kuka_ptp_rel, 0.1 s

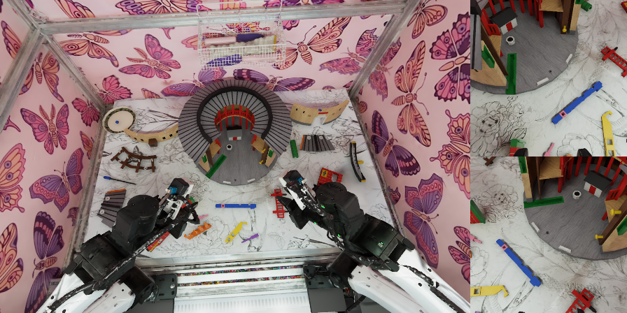R joints 39 45 47 -39 -2 -2, 207 -130 244, 60 52 -61, 66 -75 1, 30. L joints -40 46 48 -39 1 2, 204 126 246, 59 -54 -60, -67 -74 0, 30. Camera 25 7 869, 44 -2 -90, -6 -100 -1

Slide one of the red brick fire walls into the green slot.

R: PTP_REL {A1 -0.12, A2 -0.01, A3 -0.06, A4 0.08, A5 -0.30, A6 -0.20}
L: PTP_REL {A1 -0.24, A2 0.03, A3 -0.03, A4 0.07, A5 -0.32, A6 -0.14}
